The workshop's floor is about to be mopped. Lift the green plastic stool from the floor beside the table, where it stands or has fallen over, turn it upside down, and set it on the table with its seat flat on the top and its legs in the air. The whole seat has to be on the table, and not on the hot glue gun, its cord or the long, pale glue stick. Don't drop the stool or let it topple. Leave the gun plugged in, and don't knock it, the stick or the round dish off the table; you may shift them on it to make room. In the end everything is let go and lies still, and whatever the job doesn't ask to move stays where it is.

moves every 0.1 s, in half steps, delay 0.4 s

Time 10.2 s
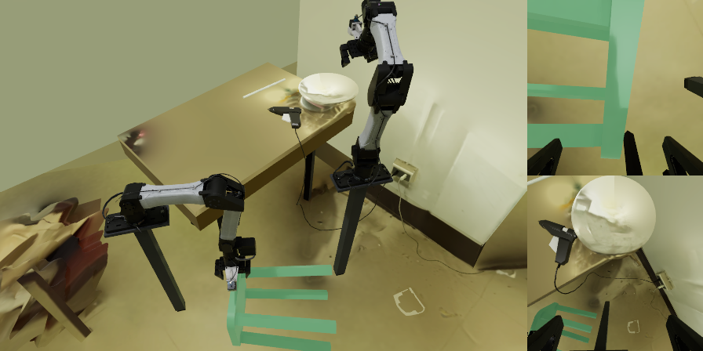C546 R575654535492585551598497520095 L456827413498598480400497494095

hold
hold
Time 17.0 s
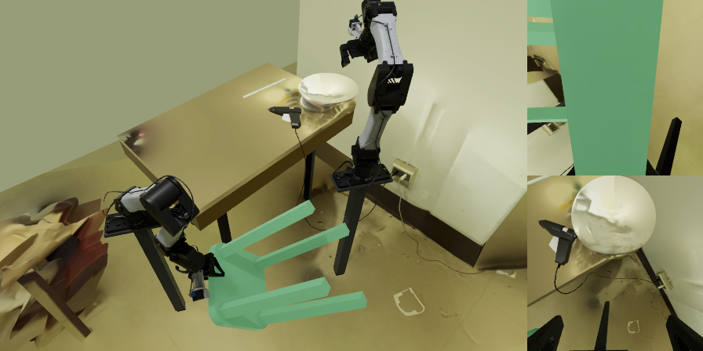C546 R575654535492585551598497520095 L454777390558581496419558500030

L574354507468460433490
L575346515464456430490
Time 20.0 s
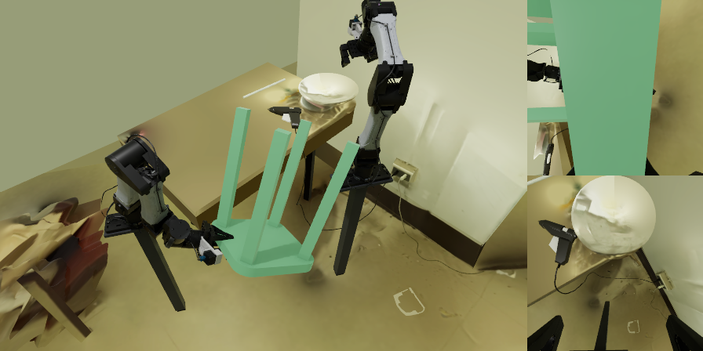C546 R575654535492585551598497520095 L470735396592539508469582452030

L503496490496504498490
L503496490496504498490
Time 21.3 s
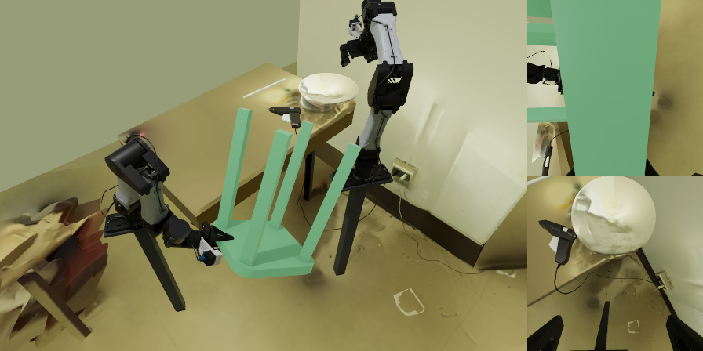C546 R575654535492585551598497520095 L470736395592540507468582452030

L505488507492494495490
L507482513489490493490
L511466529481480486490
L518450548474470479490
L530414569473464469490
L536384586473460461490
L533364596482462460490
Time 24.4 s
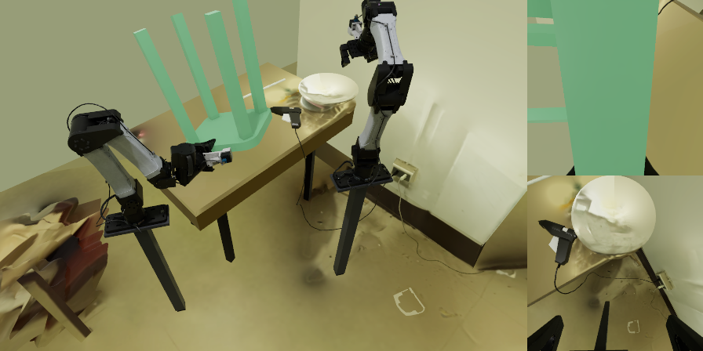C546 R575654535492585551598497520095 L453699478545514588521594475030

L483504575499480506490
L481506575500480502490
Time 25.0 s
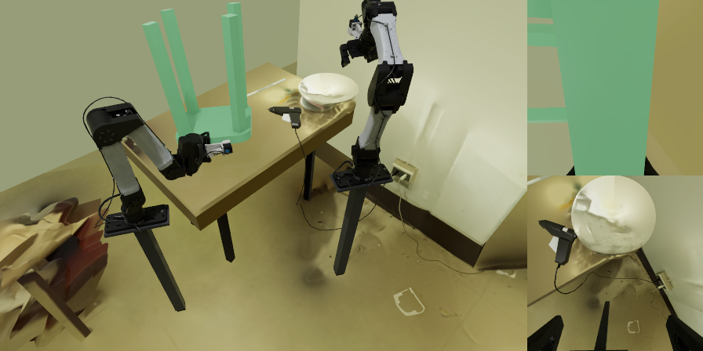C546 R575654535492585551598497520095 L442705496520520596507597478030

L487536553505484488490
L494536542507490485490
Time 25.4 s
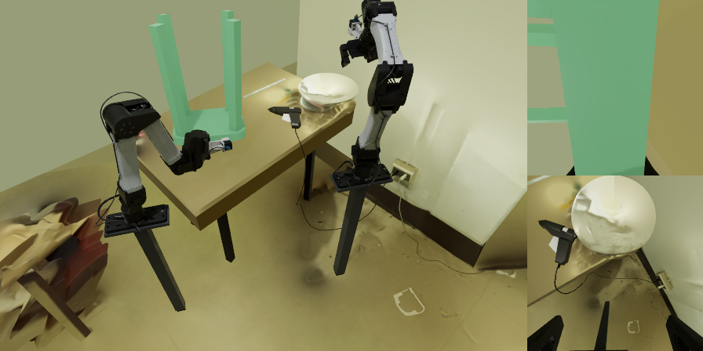C546 R575654535492585551598497520095 L436714506506526596502596474030

L498516504
L498516504
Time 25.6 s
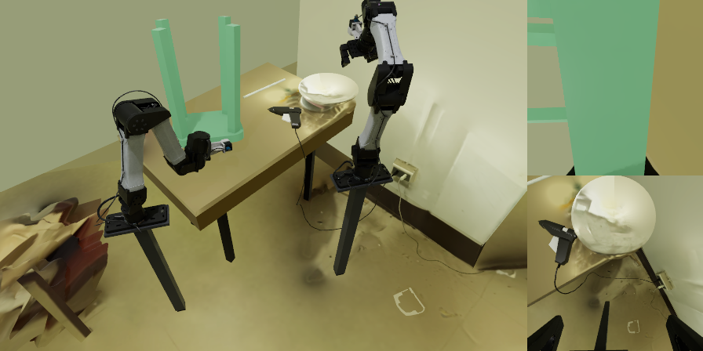C546 R575654535492585551598497520095 L434719509502526596503596474030

L496516504496500498540
L496516504496500498540
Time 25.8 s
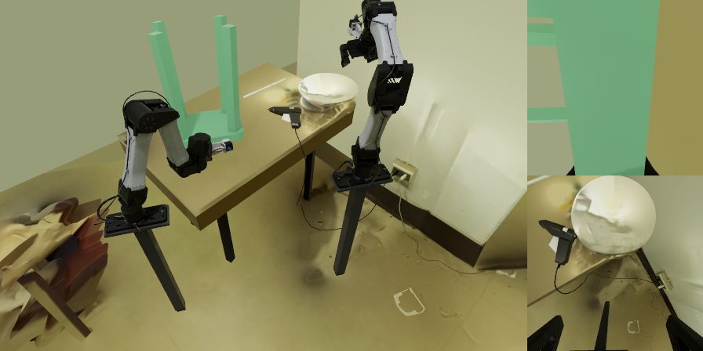C546 R575654535492585551598497520095 L434720511501524597506597476030

L498520500490500499540
L499538494480504504527
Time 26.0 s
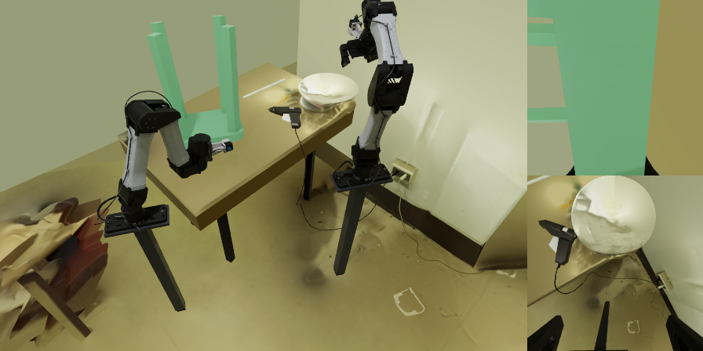C546 R575654535492585551598497520095 L434721511501523597506597477030

L501546490470506503522
L501550484460508502509
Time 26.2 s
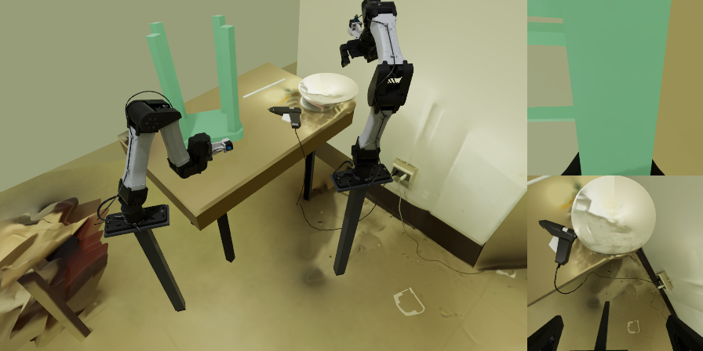C546 R575654535492585551598497520095 L434720511500522597507597478036

L504552478452508499500
L507560472446510499500
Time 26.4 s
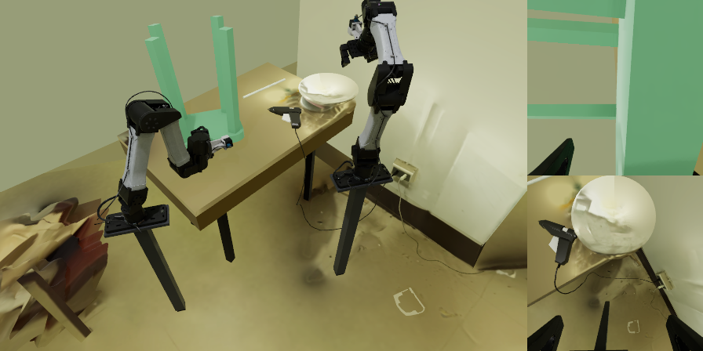C546 R575654535492585551598497520095 L434717512499518598511598482079

L507576465438512500500
L506590454432514502500
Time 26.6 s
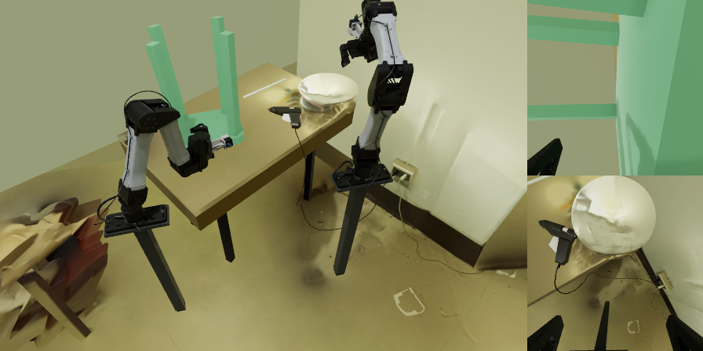C546 R575654535492585551598497520095 L434717512498520598512597480094

L503600442425514503500
L503604430421514503500
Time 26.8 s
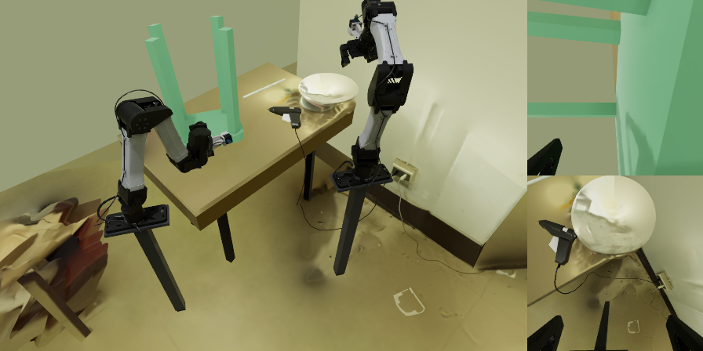C546 R575654535492585551598497520095 L434715513497523597515596477095

L503602408423512503500
L503596388425512503500
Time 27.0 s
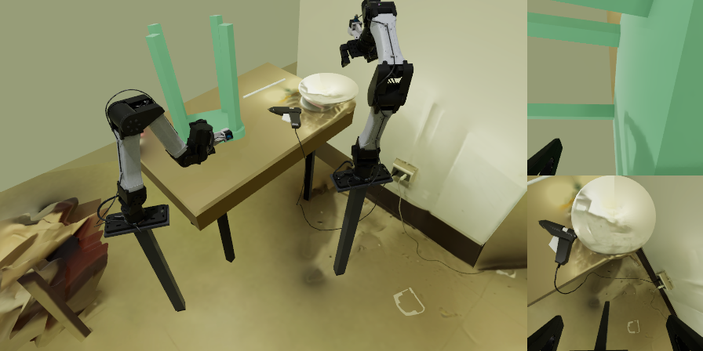C546 R575654535492585551598497520095 L435714513499529596518594472095

L502564374437510506500
L500532369447508509500
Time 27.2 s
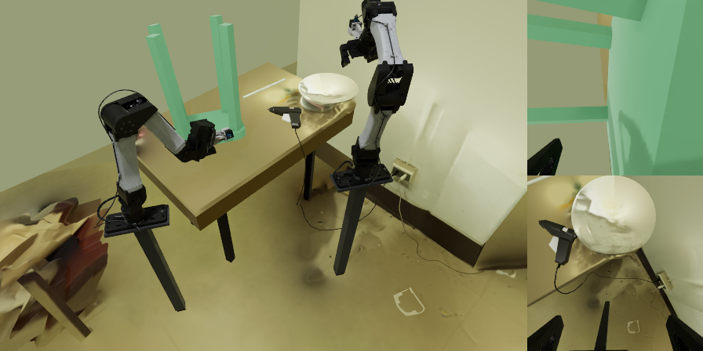C546 R575654535492585551598497520095 L436714512500535594520592466095

L491498387457504510500
L473482403460500516500
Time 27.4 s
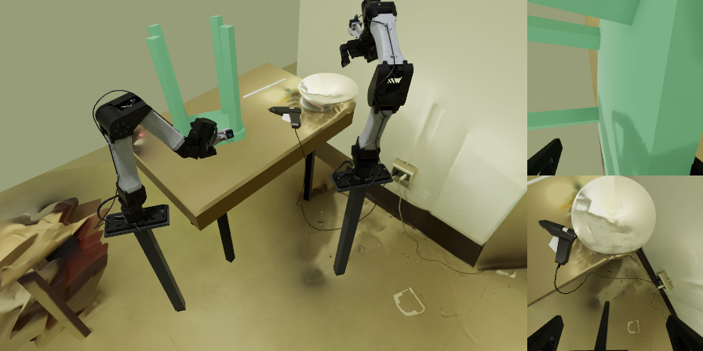C546 R575654535492585551598497520095 L437716510502543590521588457095

L450516417455498530500
L439548422454498540500
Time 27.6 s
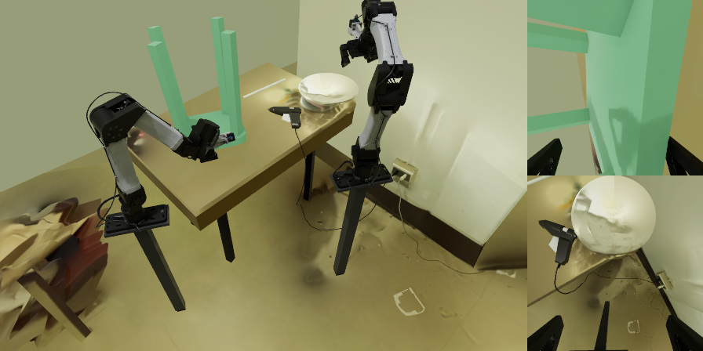C546 R575654535492585551598497520095 L441716501507551586522583448095

L438578430454500544500
L440592438456502544500
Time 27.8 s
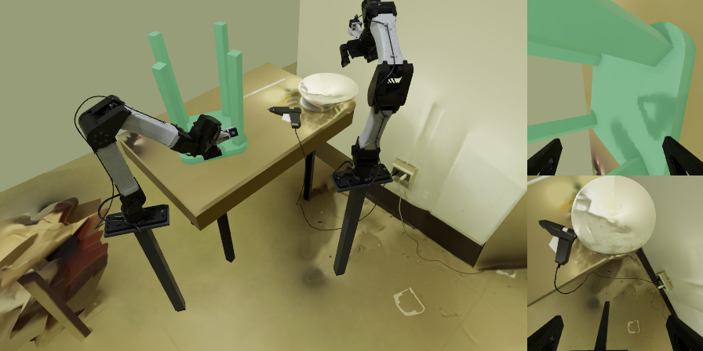C546 R575654535492585551598497520095 L446709498513549586527582449095

L443594444458502540500
L447588449460502536500
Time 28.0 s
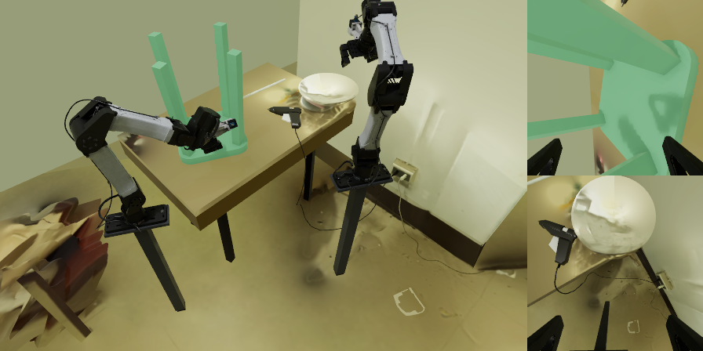C546 R575654535492585551598497520095 L448698495515548587532580450095

L450584451461502532500
L452582451463502533500
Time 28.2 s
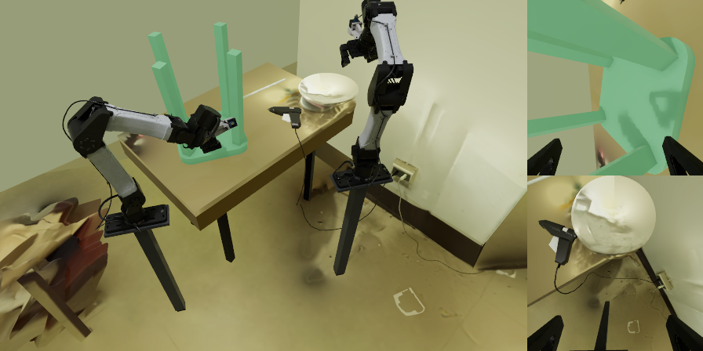C546 R575654535492585551598497520095 L447697493513550586531580448095

L456578454463504531500
L458572456467504531500
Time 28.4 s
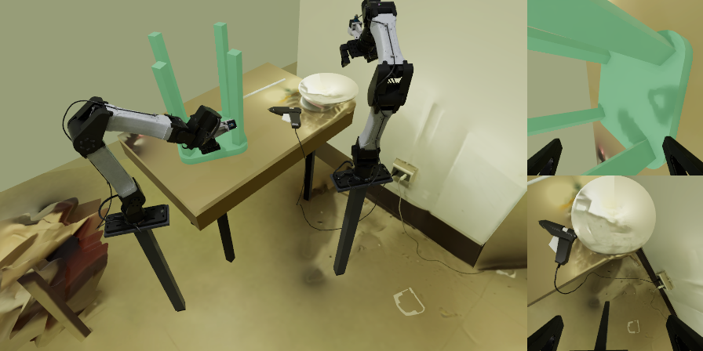C546 R575654535492585551598497520095 L446698493512551585529580447095

L460566460471504531500
L459556466475504532500
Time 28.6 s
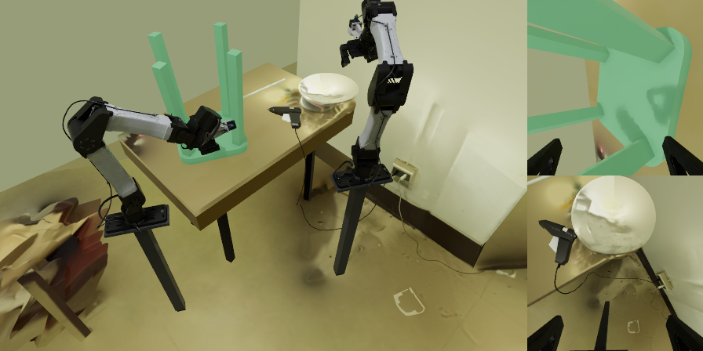C546 R575654535492585551598497520095 L445699492511553584529579447095

L460548472479502530500
L462538478483502527500
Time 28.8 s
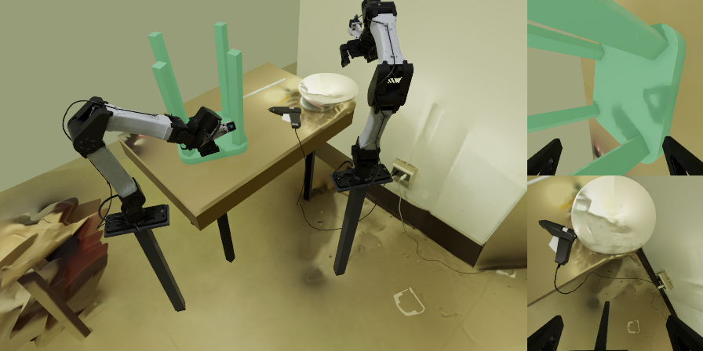C546 R575654535492585551598497520095 L445701491511556582529578444095

L467530483488500521500
L471522487492500517500
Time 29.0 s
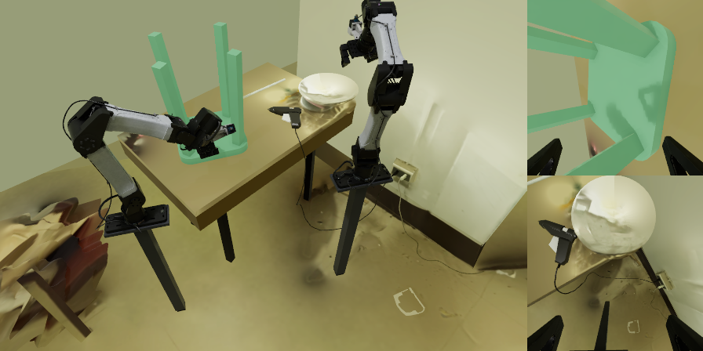C546 R575654535492585551598497520095 L445703490511558581528576441095

L479514490495500514500
L484508495497500510500
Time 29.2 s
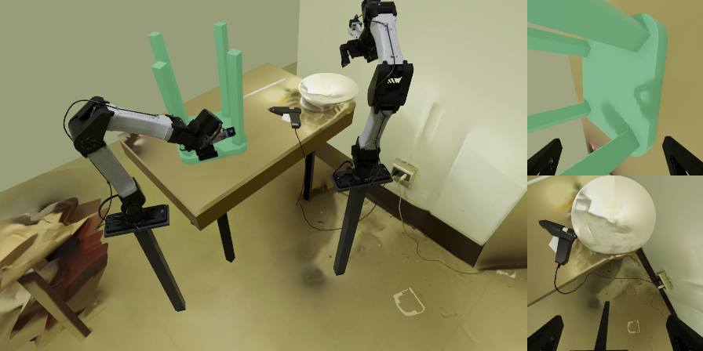C546 R575654535492585551598497520095 L443705488510562578524574438095

L492502499
L496498502
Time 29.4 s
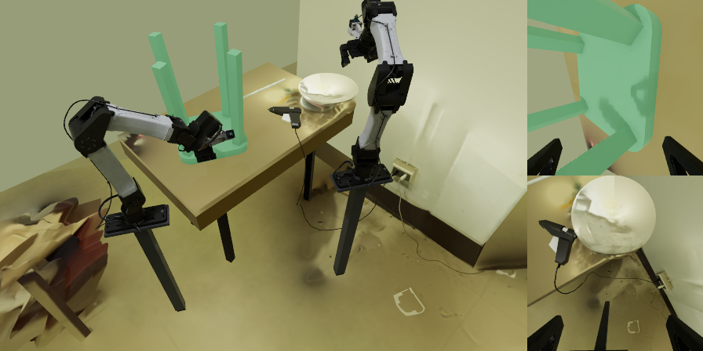C546 R575654535492585551598497520095 L442707487508564577522574436095

hold
L500496502
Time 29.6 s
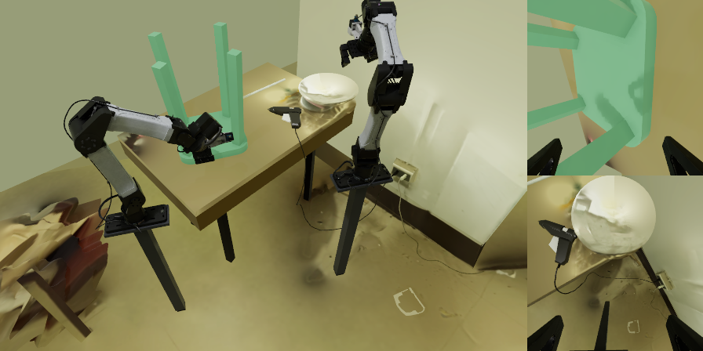C546 R575654535492585551598497520095 L440709486506566575519573434095

L500496502
L500496502
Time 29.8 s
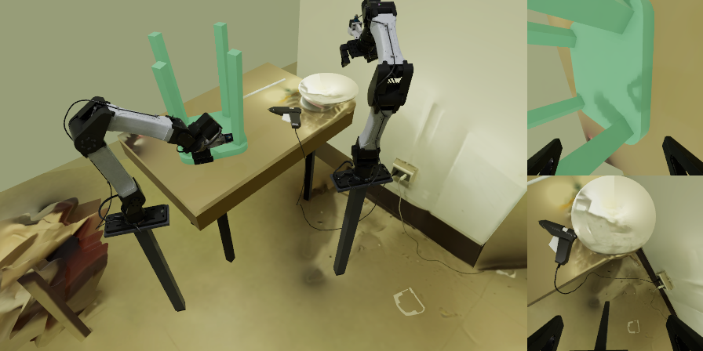C546 R575654535492585551598497520095 L439709485505567575518573434095

L500496502
L500496502
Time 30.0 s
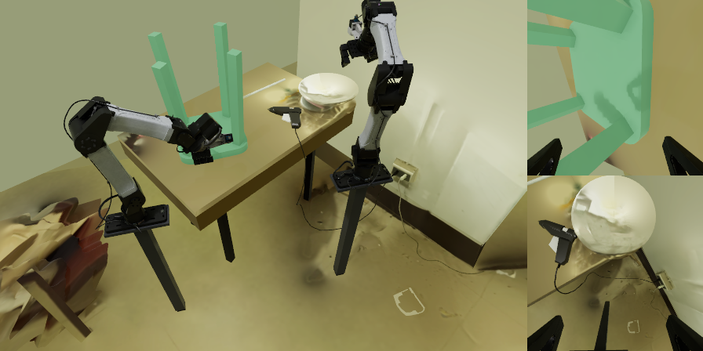C546 R575654535492585551598497520095 L439709485505567574517573434095

L500496502
hold
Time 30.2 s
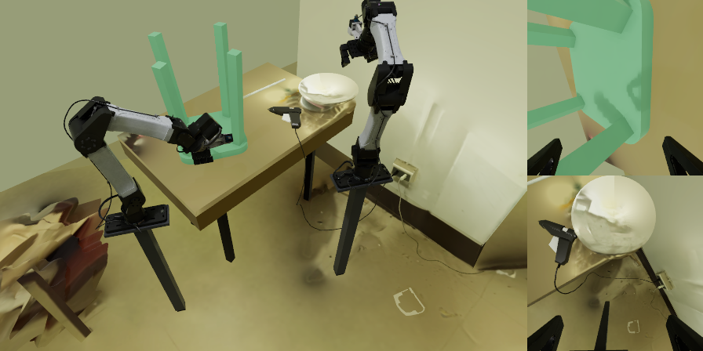C546 R575654535492585551598497520095 L439709485505567574517573434095

hold
hold
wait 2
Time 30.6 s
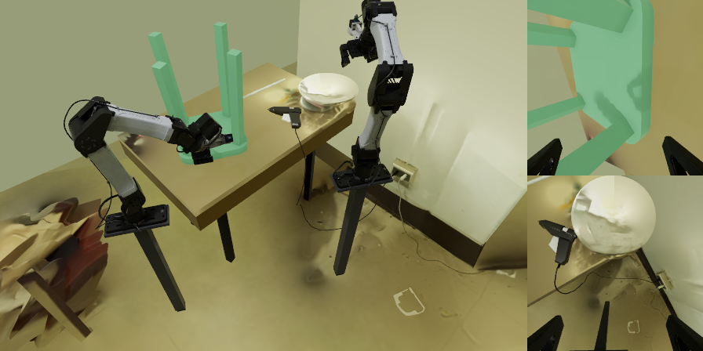C546 R575654535492585551598497520095 L439709485504566575517573434095

hold
hold
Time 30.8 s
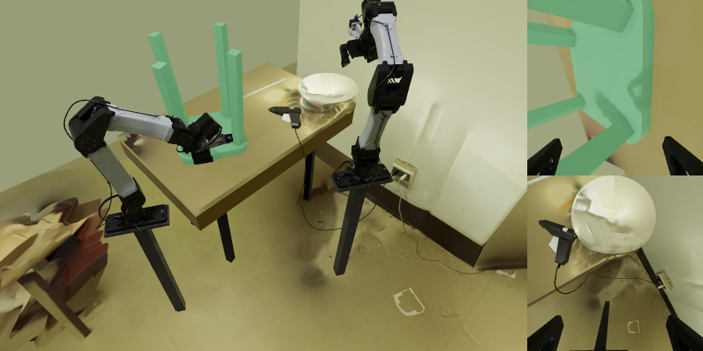C546 R575654535492585551598497520095 L439709486504566575517573434095

hold
hold
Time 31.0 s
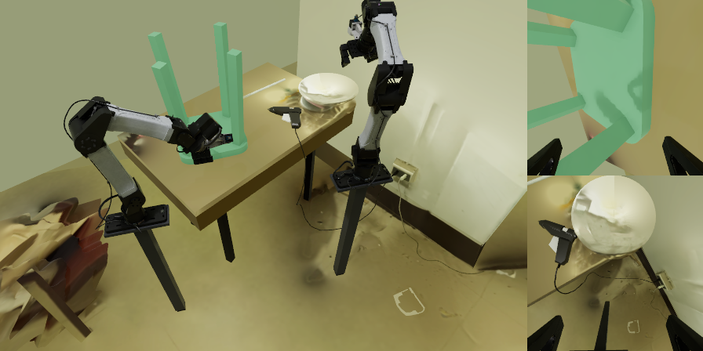C546 R575654535492585551598497520095 L439709486504566575517573434095

hold
hold
